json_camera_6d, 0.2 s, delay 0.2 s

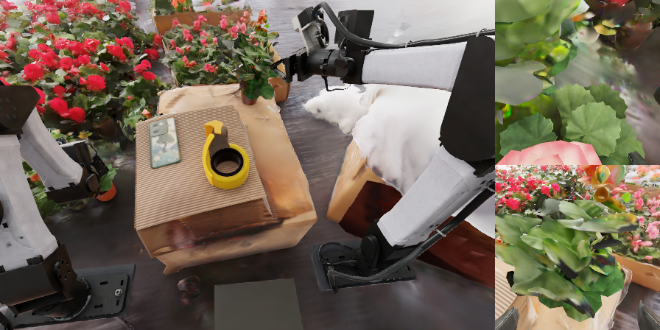R 105 -286 618, -66 -35 67, 73 -54 43, 91. L -532 12 731, -60 -15 78, 71 -55 44, 67. Camera 790, 5 -58 -82
{"right": {"position": [0.105, -0.286, 0.618], "rotation": [-0.205, -0.767, -0.608, 0.725, -0.536, 0.432], "gripper": 0.091}, "left": {"position": [-0.532, 0.012, 0.731], "rotation": [-0.363, -0.821, -0.442, 0.709, -0.551, 0.440], "gripper": 0.067}}

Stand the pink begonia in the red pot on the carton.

{"right": {"position": [0.106, -0.287, 0.617], "rotation": [-0.204, -0.765, -0.611, 0.727, -0.536, 0.429], "gripper": 0.092}, "left": {"position": [-0.531, 0.010, 0.727], "rotation": [-0.361, -0.819, -0.446, 0.709, -0.552, 0.439], "gripper": 0.064}}
